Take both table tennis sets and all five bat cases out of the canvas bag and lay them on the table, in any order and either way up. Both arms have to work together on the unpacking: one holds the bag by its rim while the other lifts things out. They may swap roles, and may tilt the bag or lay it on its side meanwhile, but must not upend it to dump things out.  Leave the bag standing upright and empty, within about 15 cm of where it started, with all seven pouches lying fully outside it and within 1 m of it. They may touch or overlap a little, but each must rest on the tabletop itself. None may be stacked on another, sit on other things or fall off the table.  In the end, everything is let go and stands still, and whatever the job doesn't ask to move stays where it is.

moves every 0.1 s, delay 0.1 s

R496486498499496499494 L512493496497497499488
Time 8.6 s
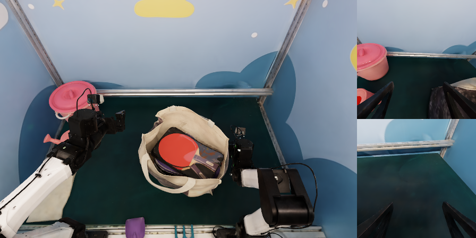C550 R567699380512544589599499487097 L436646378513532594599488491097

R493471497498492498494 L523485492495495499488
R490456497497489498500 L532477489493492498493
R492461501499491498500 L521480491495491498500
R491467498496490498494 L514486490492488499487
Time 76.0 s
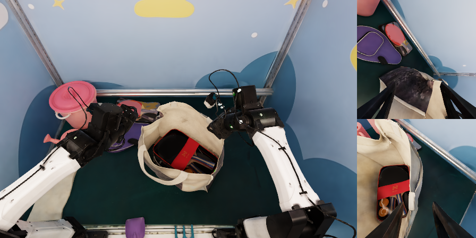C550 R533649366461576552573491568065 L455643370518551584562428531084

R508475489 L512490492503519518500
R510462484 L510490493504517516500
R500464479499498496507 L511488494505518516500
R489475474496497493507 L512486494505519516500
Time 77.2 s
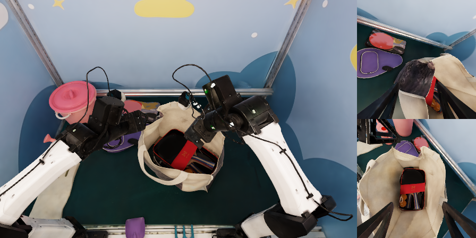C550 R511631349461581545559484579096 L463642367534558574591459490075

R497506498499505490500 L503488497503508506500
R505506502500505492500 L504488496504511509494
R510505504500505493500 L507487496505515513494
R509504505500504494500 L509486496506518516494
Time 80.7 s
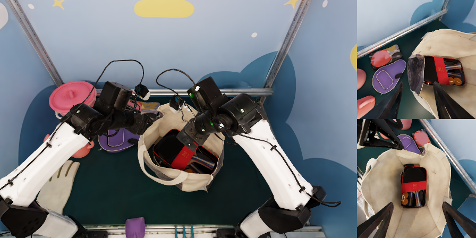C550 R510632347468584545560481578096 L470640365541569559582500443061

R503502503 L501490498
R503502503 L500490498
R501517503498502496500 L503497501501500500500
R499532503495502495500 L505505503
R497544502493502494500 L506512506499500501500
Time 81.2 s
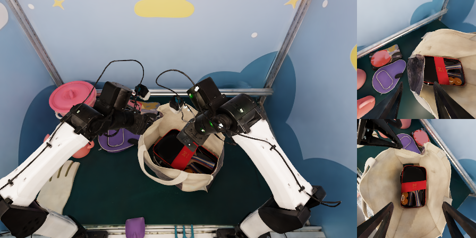C550 R510637348471586542560482578096 L470640366541570559582500443061

R497529502496502496500 L506510505
R495524502498502498500 L507511506500500501505
R494526503498502498500 L508512507500500501505
R494540502495503496500 L508515508
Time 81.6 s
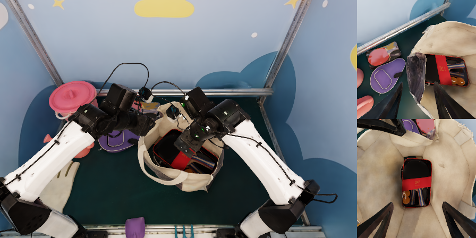C550 R509648347475590535560486579096 L471646367539573556582500443064

R496528502497502497500 L507510507
R495528503498503495500 L507508506501500500500
R494533504498503492500 L507503506
R494542502497503489500 L507503506502500500500
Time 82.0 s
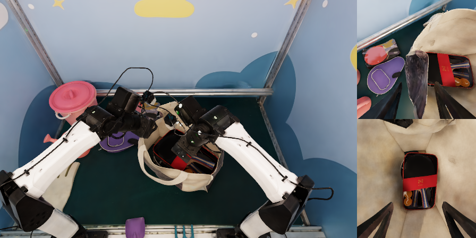C550 R507657346479593531560487579096 L473652369538575555582500443064

R497537503497503490500 L506503505
R498530504499503491500 L505500503502500500495
R499524504500503492500 L504497502502500499495
R499524503500503492500 L503495501502500499490
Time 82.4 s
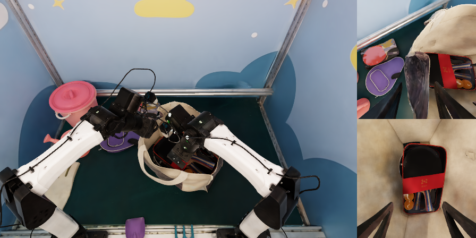C550 R505667346488595528560485578096 L473653370538575554582500443061

R501524502499503491500 L503495501502500499490
R502521502499502492500 L503495501502500499490
R503517501500502493500 L502496501502500500490
R503516501500502494500 L501496501502500500490
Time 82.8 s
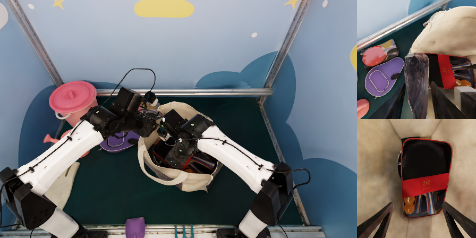C550 R504672346493596526561483578096 L474653370539575554582499443046

R503515500499502494500 L501497500502500500490
R502516501499501493500 L500497500502499501490
R503516500499501493500 L500497500501499501490
R503513500500501494500 L499498500501499501490
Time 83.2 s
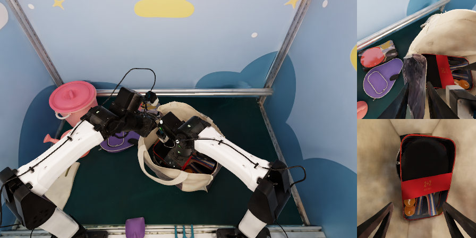C550 R504675346496597525561482578096 L475653370540574554582498442034

R504509500500501495500 L499498500502500502490
R505507501500501496500 L500499499502501502490
R505507501500501496500 L501499498501503502490
R505507501500501496500 L501500497501503502490
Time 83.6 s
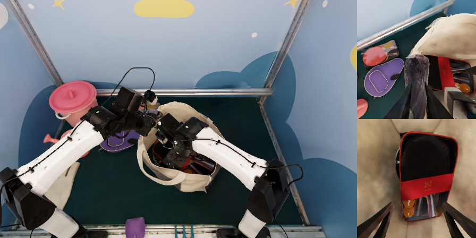C550 R503676346496597525561482577096 L474652371538573556584498446024

R505507500500500496500 L502501496500504502490
R505507500500500496500 L503501494500505502490
R505507500500500495500 L504502494500505502491
R505506500500500495500 L504503493499506502492
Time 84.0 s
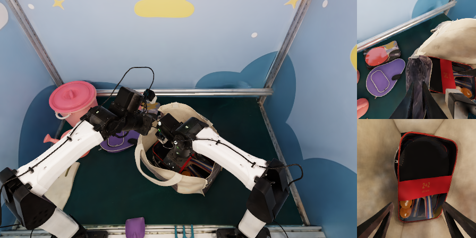C550 R503676346496597526561482577096 L473651372537572558585499447015

R505506500500500496500 L504503492499506502493
R505506500500500496500 L504504492499506502494
R505506500500500496500 L505504492498506502495
R505506500500500496500 L504504492498506502495
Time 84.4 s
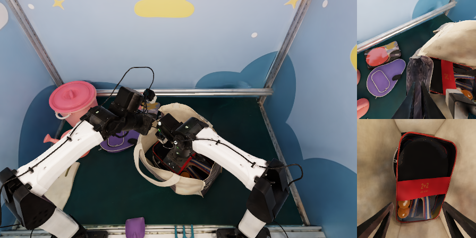C550 R503676346496597526561482577096 L473651372537572558585500447013

R505506500500500496500 L504504493498506502505
R505506500500500496500 L504504492498506502500
R504506500500500496500 L505504492499506502500
R503504500499500497500 L505504492498506502500
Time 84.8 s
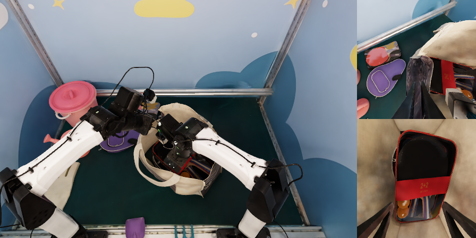C550 R504677346498597526561480577096 L473651372537572558585500447013

R502503500 L504504492498506502500
R501502499 L504504492498506502500
L504504492498506502500
L505504492498506502500
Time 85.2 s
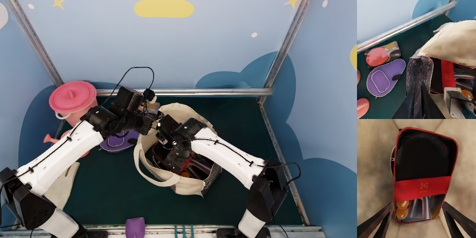C550 R504678346500597525561480577096 L473651372537572558585500447013

L504504492498506502500
L505504492498506502500
L504504492498506502500
L505504492498506502500
L504504492498506502500
L504504492498506502500
L504504492498506502500
L505504492498506502500
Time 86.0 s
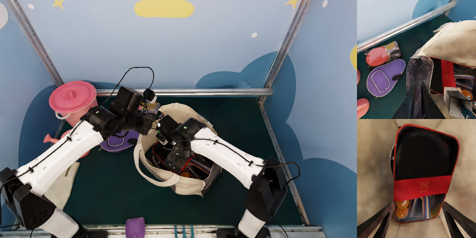C550 R505678346500597525560480577096 L473651372537572558585500447013

L505504492498506502500
R495510499502506497500 L504504493498506502500
R491521497503512494500 L503503493499506502500
R491532498506513491500 L503504493498506502500
R495537501508512491500 L504504493498506502500
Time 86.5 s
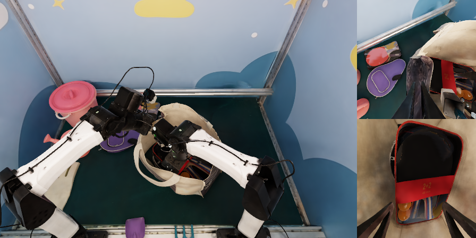C550 R502683344507596526563476574096 L473651372537572558585500447013

R507528510510509492500 L504504493498506502500
R513515518511507493500 L504504492498506502500
R518503525511505494500 L504504492498506502500
R521499527511504493500 L504503493498506502500
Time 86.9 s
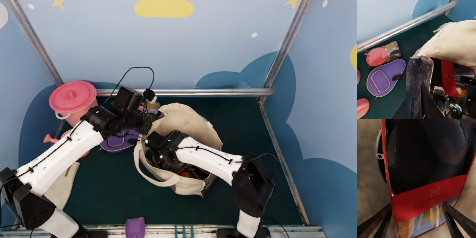C550 R503690345516593532563465569096 L473651372537572558585500447013

R527498530510503491500 L504504493498506502500
R534497536512503489500 L503503493498505502500
R533497535512504489500 L504503493498506502500
R531497532512505490500 L504503493498506502500
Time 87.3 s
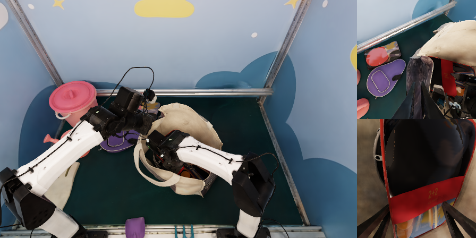C550 R504690347516593532562465570097 L473651372537572558585500447013

R528499519509507489500 L504504493498506502500
R526500508505508488500 L504503493498506502500
R525501499502510488500 L504504493498506502500
R523503491498510487500 L504504492498506502500
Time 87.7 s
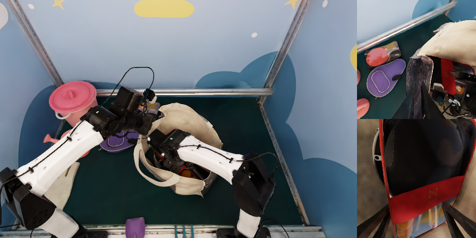C550 R505690347517593532563465569097 L473651372537572558585500447013

R521504482495509487500 L504504492498506502500
R519506474491508487500 L504503493498506502500
R518511479494506488500 L503504493498505502500
R512515487499504491500 L503504493498505502500
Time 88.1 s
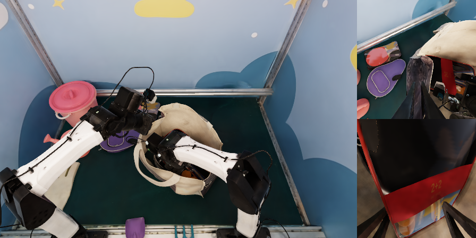C550 R509692343529592525564462566097 L473651372537572558585500447013

R510519495503503492500 L503504493498505502500
R511524499505503492500 L503504493498505502500
R507518501505502494500 L503504493498505502500
R506516501502503497500 L503504493498505502500
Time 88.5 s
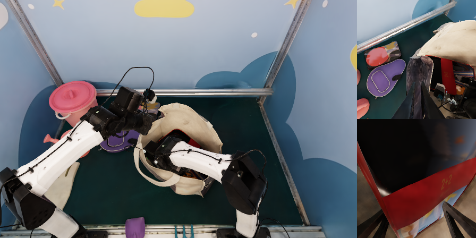C550 R510695341535589530561454564097 L473651372537572558585500447013

R509513505503503495500 L502504494498505502500
R513512509505502492500 L502504494498505502500
R515511511507502490500 L502503494498505502500
R514510509506501492500 L502503494498505502500
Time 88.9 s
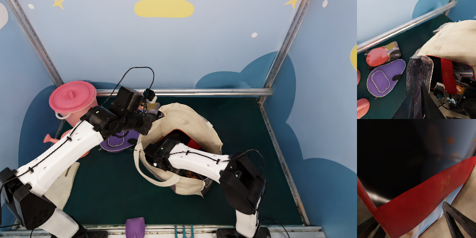C550 R511696343538586534560449561097 L473651372537572558584500446013

R515509509505502492500 L502504494498504501500
R516508509506501491500 L502504494498503501500
R518507510507501489500 L502504494498503501500
R520507513508501488500 L502504494498503501500
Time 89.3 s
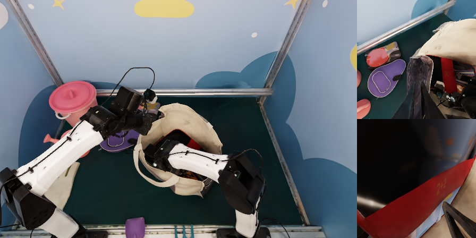C550 R511696344539585536560447561097 L473651372537572558584501445013

R522506515510501486500 L502504494498503501500
R523506516511501486500 L502504494498503501500
R523506516511501486500 L502504494498503501500
R523506516511501486500 L502504495498503501500
R523506515510501486500 L502504495498503501500
R523506515510501486500 L502504495498503501500
R523506515510501486500 L502504495498503501500
R522506515510501486500 L502504495498503501500
R522506515510501486500 L502504495498503501500
R522506515510501486500 L502504495498503501500
R522506515510501486500 L502504495498503501500
R522506515510501486500 L502504495498503501500
R523493517512501485500 L502504495498503501500
R524481519514500484500 L502504495498503501500
R525468521516500484500 L502504495498503501500
R526456522517499483500 L502504495498502501500
R525447524518499485500 L502504495498502500500
R521439526519498488500 L502504495497502500500
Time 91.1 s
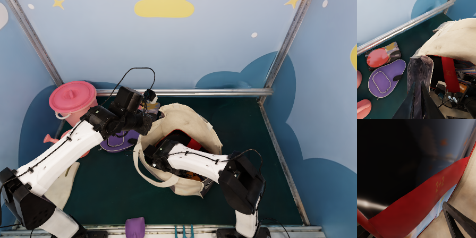C550 R513693344543583537556444561097 L473651372537572558583502445012

R522431527520497489500 L503504494497502500500
R523427527521496490500 L504504493497502500500
R522434525521496490500 L506505493497503499500
R525433526521495491500 L507505492497503499500
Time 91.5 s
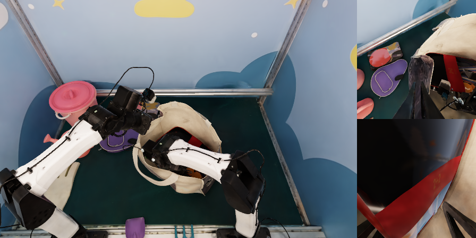C550 R513687346543582538556443560098 L472651372535573559584504446011

R528431527521495492500 L508506492496503498500
R529438525520496491495 L509506492496503498500
R533441527518497494495 L509506492496503498500
R536447529514498496495 L509506491496504499500
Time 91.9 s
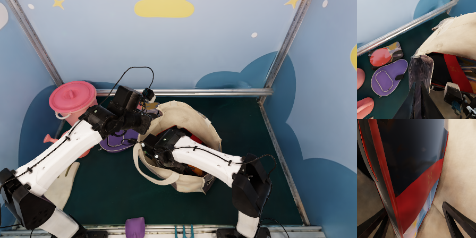C550 R512677347537582544555442560094 L472651372535572559584503447011

R538454532510499500490 L508505492497504499500
R538459534506499505495 L506505492497505500500
R534468529506500502491 L506506492497506500500
R528476523507502499493 L504505492497506501500
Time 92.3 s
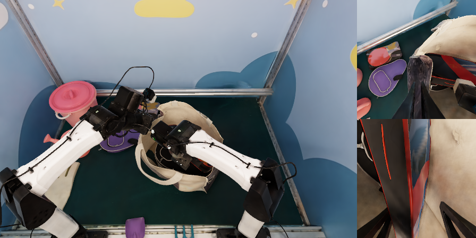C550 R519668353530584545558446561085 L474651372538572558583501445011

R514485513506500498495 L500506494497502501500
R508488508505499498500 L499506494497501501500
R508488507505500499500 L498506494497500501500
R507489507505501500500 L498506494496499501500
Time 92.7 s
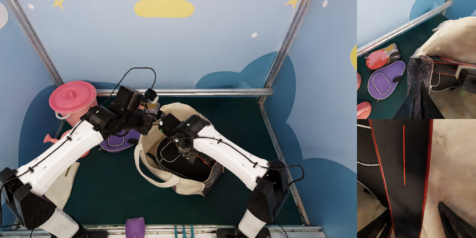C550 R521667354531583546555445562081 L475651372539572558582502442011

R507489507506502500500 L498506494496499500500
R507489507506502500500 L498506494496499500500
R507489507506502500500 L498506495496499500500
R507489507506502500500 L498506494496499500500
R507489507506502500500 L498506494496499500500
R507489507506502500500 L498506495496499500500
R507489507505502500500 L498506495496499500500
R507489507505502500500 L498506494496499500500
R506490506505502501500 L498506494496499500500
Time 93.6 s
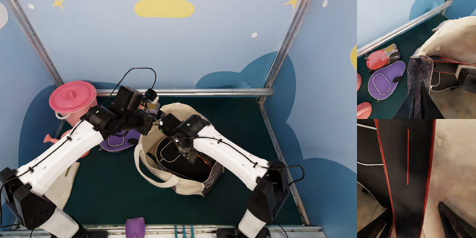C550 R522667355532582547555444562081 L475651372539572558582502442011

R505490505505502501500 L497506494496499500500
R505491505504501501500 L498506494496499500500
R504491504504501501500 L498506494496499500500
R504492504504501501500 L498506495496499500500
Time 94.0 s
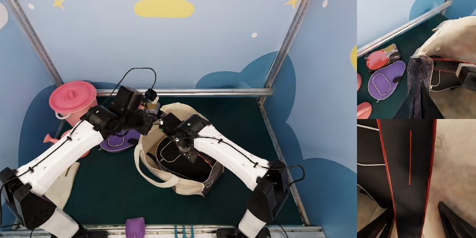C550 R522667355532582547555443561081 L475651372539572558582502442011

R503492504503501501500 L498506494496499500500
R503492503503501501500 L497506494496498500500
R503492503503501502500 L498506494496498500500
R503493503503501502500 L498506495496498500500
R503493503503501502500 L497506495496498500500
R503493503503501502500 L497506495496498500500
R500498504499500507500 L498506494496498500500
R498503504496500512500 L498506495496498500500
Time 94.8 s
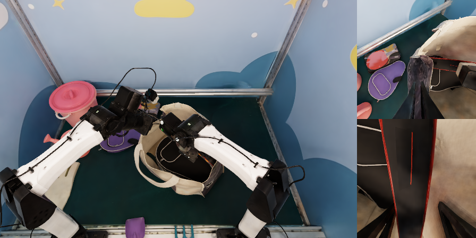C550 R522666356532582548555443561081 L475651372539572558581502442011

R494508505494499515500 L498506494496498500500
R489513505493498515500 L497506494496498500500
R486515504494497513500 L497506494496498500500
R486516501494497511500 L498506494496498500500
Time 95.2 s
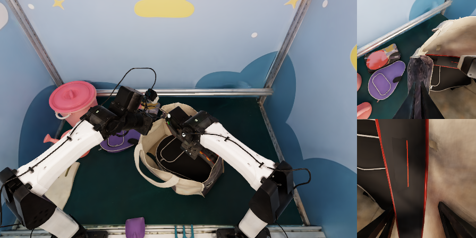C550 R522667359523586545562451561081 L475651372539572558581502442011

R486516499494496509500 L497506494496498500500
R487516498494496509500 L497506494496498500500
R487516498494496509500 L498506494496498500500
R487516498494497508500 L497506494496498500500
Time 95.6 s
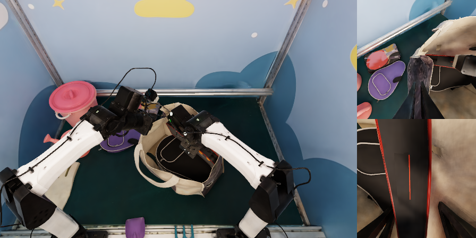C550 R521670360518588544564456563080 L475651372539572558581502442011

R487513498495497508500 L497506494496498500500
R489511497496497506494 L497506494496498500500
R491511495495498505494 L497506494496498500500
R493510494495498504488 L497506494496498500500
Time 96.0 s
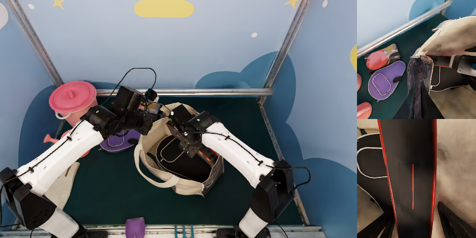C550 R519671361514589544565458564075 L475651372539572558581502442011

R493509494495498504488 L497506495496498500500
R494509494495498503488 L498506495496498500500
R494509494495498503488 L498506495496499500500
R494509494496498503488 L498506495496499500500
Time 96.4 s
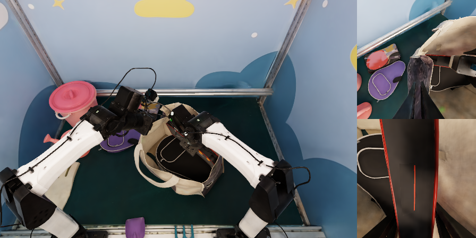C550 R519671360513589543565459564057 L475651372539572558581502442011

R495508495496498503488 L498506495496499500500
R496508496497499502488 L498506495496498500500
R497507497497499501488 L498506495496498500500
R497507497497499501488 L498506495496498500500
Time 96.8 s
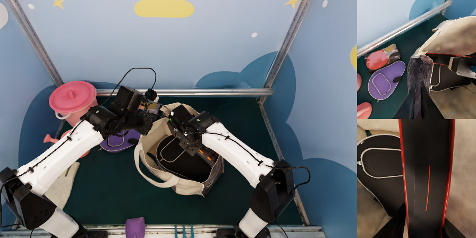C550 R518672360511590542565461565045 L475651372539572558581502442011

R498506497498499501494 L498506495496499500500
R499506498498499500488 L498505495497499500500
R500505499499499499494 L498505495497499500500
R500505499499499499494 L498506495496499500500
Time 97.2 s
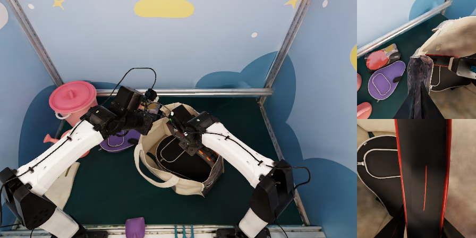C550 R517672359510591541566463565042 L475651372539572558582502442011

R501505499499498499494 L498506495496499500500
R500505499499498499504 L498506495496499500500
R501505499 L498506495496499500500
R501505499 L498506495496499500500
R501505499 L498506495496499500500
R501505499 L498505495496499500500
R501505499 L498505495497499500500
R501504499 L498505495497499500500
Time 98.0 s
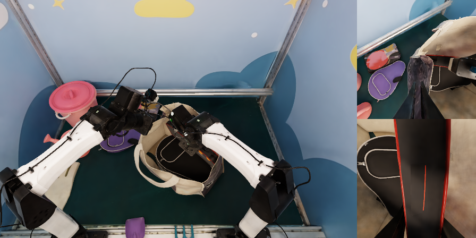C550 R517672359509591541566463566042 L475651372539572558582502442011

R501504499 L498505495497499500500
R501504499 L498506495496499500500
R501504499 L498506495496499500500
R501504499 L498506495496499500500
R501504499 L498506495496499500500
R501503499 L498506495496499500500
R495495493497506504490 L498506495496499500490
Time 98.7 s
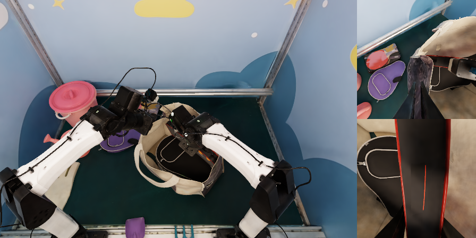C550 R517672359509591541566463566042 L475651372539572558582502442011

R488487486496512510490 L498506495497499500490
R481480481495517515490 L498505495497499500490
R476474477495521520490 L498505495496498500491
R470469475495522524490 L497505495496497500491
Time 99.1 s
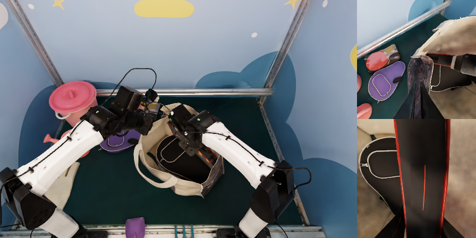C550 R516670356509592537575469559042 L475651372540571558581503441011

R468465475496523526490 L497505495496497500491
R473457478501519524490 L497505496496497500491
R479451480506515521490 L497505496496497500491
R484453483508511518490 L497505496496497500491
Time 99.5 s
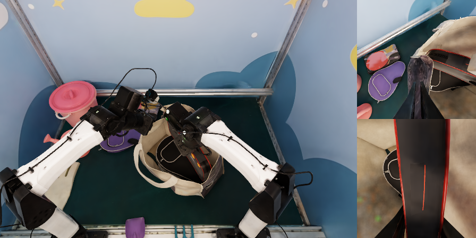C550 R510662350500594535587482546042 L475651372540571558581503441011

R489445483511509518490 L497505496496497500491
R492438485513508518490 L497505496496497500491
R493439487514508516490 L497505496496497500491
R496437488518506516490 L497505496496497500491
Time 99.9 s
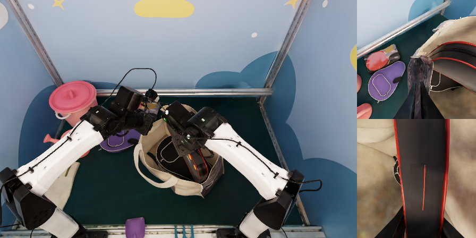C550 R508651346493591542591488541042 L475651372540571558581503441011

R499438487520504514490 L497505496496497500491
R501442488520503513490 L497505496496497500491
R501437490522503514490 L498505496496498500491
R502434491525503514490 L498505496497498500491
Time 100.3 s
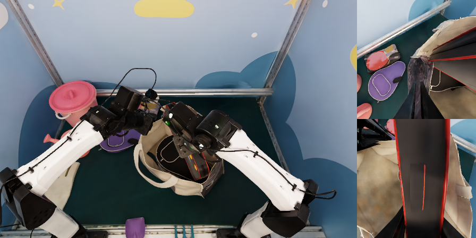C550 R508640341489584554591487540042 L475651372540571558581503441011

R502439493523503514490 L498505496497498500491
R504436494524500511490 L498505496496498500491
R506433496525499508490 L498505496496498500491
R505440498522499507490 L498505496497498500491
